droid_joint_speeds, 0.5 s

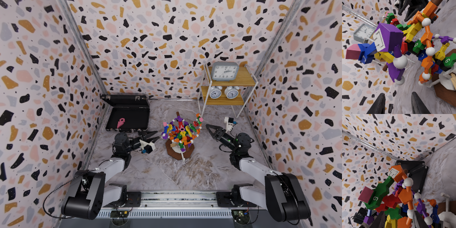R joints 5 69 20 54 -42 67, 315 -161 230, 67 74 4, 36 -28 -89, 32. L joints -8 71 18 51 56 61, 275 127 204, 45 -89 -1, -47 -23 -85, 34. Camera -129 62 879, 64 -2 -77, 0 -100 2

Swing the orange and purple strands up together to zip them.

[0.01, 0.03, -0.08, 0.04, -0.02, 0.00, 0.65, 0.00, 0.00, 0.00, 0.00, 0.00, 0.00, 0.63]
